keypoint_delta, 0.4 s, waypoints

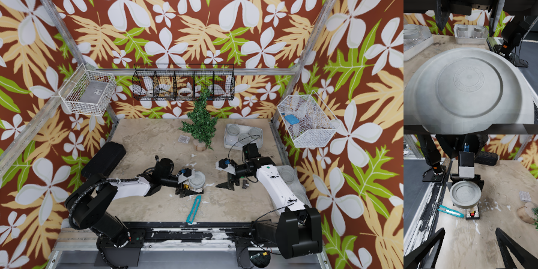R 73 725 341, -84 54 5, 5 -2 100, 89. L -34 798 331, 92 39 0, 2 -4 -100, 76. Camera 906, 0 78 63, 100 0 0

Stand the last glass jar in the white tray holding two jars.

R493504499495485486492494495 L505493502504495519505488488
